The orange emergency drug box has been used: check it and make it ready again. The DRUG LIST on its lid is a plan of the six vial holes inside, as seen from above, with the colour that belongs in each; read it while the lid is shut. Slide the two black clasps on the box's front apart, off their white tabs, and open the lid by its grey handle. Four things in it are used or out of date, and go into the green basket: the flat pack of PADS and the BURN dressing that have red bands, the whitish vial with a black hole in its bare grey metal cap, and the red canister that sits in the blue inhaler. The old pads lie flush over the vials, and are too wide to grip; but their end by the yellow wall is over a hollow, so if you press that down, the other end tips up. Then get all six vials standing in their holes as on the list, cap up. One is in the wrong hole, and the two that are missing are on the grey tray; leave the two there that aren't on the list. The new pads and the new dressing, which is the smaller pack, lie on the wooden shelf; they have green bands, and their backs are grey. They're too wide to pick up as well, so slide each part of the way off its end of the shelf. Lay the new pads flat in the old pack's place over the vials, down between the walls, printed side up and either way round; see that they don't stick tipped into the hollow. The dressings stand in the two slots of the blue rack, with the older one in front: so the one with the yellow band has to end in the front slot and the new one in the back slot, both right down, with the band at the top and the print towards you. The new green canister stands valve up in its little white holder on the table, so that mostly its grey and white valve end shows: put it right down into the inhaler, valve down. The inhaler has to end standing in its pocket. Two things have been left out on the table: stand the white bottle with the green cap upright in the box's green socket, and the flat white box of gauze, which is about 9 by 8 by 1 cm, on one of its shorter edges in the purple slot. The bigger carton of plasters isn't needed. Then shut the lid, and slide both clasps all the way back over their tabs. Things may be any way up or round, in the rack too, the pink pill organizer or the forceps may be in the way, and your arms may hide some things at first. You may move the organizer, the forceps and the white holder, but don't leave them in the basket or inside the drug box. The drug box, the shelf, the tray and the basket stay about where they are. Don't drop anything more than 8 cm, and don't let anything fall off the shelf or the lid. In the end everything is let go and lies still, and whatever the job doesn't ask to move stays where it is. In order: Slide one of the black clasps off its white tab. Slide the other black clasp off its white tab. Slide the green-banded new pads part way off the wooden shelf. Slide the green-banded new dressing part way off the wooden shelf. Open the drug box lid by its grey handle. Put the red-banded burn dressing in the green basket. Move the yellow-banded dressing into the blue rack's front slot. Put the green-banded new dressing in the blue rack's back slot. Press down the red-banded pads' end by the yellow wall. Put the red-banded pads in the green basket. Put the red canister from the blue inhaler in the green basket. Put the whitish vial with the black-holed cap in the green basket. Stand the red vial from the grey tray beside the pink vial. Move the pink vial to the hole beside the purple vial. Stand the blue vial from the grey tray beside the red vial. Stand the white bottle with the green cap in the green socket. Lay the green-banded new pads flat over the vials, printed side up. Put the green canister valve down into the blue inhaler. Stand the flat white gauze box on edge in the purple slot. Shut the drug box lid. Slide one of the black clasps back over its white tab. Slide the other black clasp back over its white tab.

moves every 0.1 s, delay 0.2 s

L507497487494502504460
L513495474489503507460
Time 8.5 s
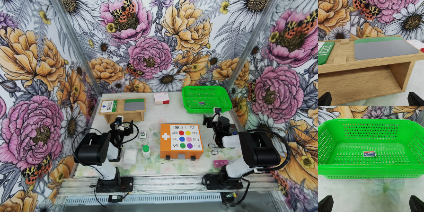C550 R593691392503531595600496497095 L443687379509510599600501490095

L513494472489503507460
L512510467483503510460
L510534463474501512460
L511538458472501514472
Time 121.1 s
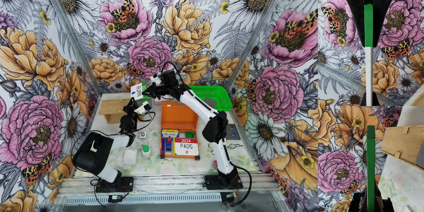C550 R475641394407534512536589527004 L460647392495475597536590525016

R500503500
R500504500
R500504500497500500496
R500504500497500500496
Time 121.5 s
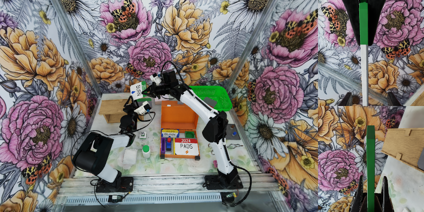C550 R474640394406533512535589530005 L460647392495475597536590525044

R500505500497500500496
R500505500 L500499500
R500505501 L499499500501499500500
R500505501 L499502487
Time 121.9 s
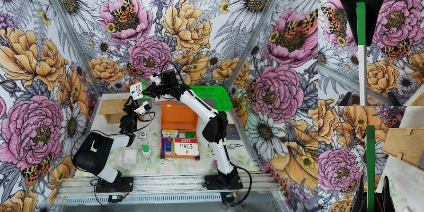C550 R474640394406532511534589529005 L460647392495475597536590525044

R500505501 L499505475501498500500
R500506500 L499514467497498500500
R501507499499500498496 L501519466495499500500
R510504486501497495496 L499515475492498498500
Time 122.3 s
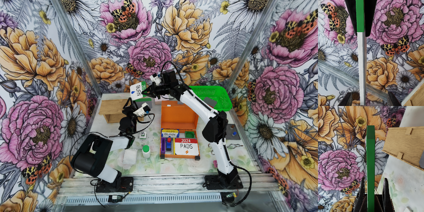C550 R474640394406532511534590528005 L459649387494477597536590524044

R519499474504494493496 L497514483489497496500
R527495462505492491496 L496512489486497493500
R526480464507492494496 L498516493487498494500
R530467463511491495496 L498520495485498494500
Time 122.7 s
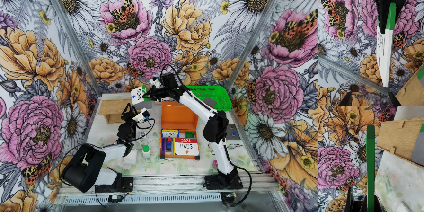C550 R477650390409541506541588526005 L458649379491481598540589521044

R534469462513489495496 L498521496483498493500
R539479458512488491496 L497516494483498492500
R543487459512486489496 L495510492483498489500
R545491460513484487496 L495512490481497487500
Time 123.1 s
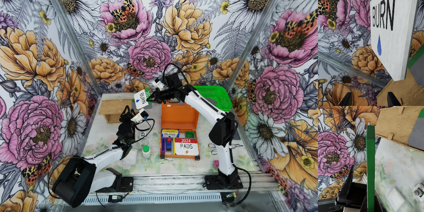C550 R485644381411545502543582537005 L456652376487494599547588511044

R538494466511486489496 L497516492482498490500
R539496470512485489496 L496519491480497489500
R540495473514484488496 L495521489478497488500
R543496477517482487496 L493518486476497486500
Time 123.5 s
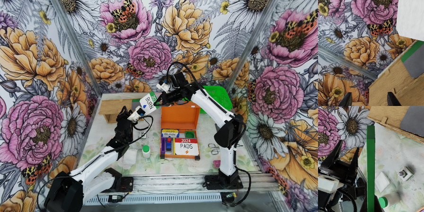C550 R495647374417556495547573549005 L453652374485508598558582502044

R543498482518481486496 L492515484476496485500
R541506486518481484496 L493518483475497484500
R539515490517481483496 L492522482474497484500
R535526496516481481496 L492523481474497484500
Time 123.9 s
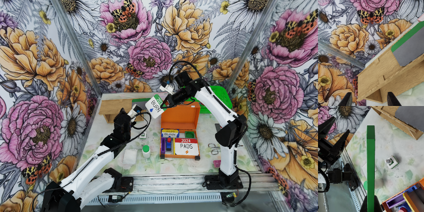C550 R505646371424565493544559568005 L451652370483528595570571492044

R533531500515481480496 L493521480474498483500
R530529503516481480496 L495519480475498482500
R528526503517482481496 L496519479474498482500
R528524501516482481496 L499521479474499482500
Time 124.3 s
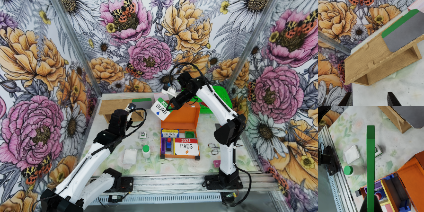C550 R513655373437577492539541583005 L447654366486549586582555483044

R528525499515482480496 L499520478474499482500
R527528494513482479496 L500519477474499482500
R525528491513482479496 L501518477475500482500
R522523488514482480496 L503517475475500481500
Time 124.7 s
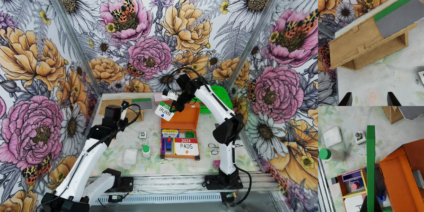C550 R519663375451587496530521593005 L443657361492568573591535478044

R519513486516482482496 L505518473474501481500
R516503483517482485496 L506516475475501481500
R514497482516484487496 L506514477478501483500
R512495484514487489496 L506511481482501486500
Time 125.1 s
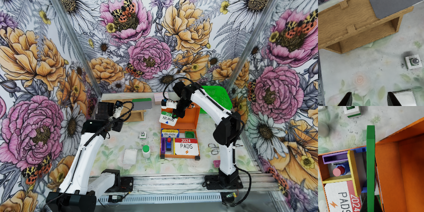C550 R524675372469595497517508598005 L441661355502582557596514477044

R510497488510491492496 L507507486488502490500
R510498492506494495496 L507503492493503494500
R510498494504497496496 L507501496496503497500
R509497493503497497496 L505500499498503498500
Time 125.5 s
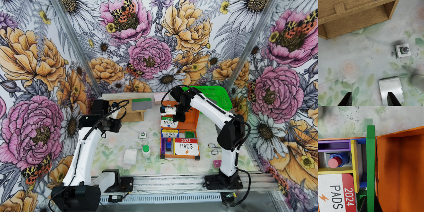C550 R525678369476597503507498600005 L441663352509588547598501478044

R508495491503498498496 L504500500
R508494490503498498496 L503500501
R507493490502498498496 L503500501499502499500
R506490491502498499496 L503500501
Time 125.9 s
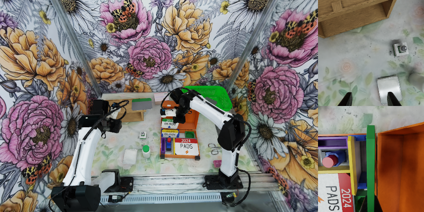C550 R526681369477597503506498600005 L441663351510588547597501478044

R506489491502498499496 L503500501
R507488491502498499496 L503500501
R507487490 L503500501
R507486491 L502500500
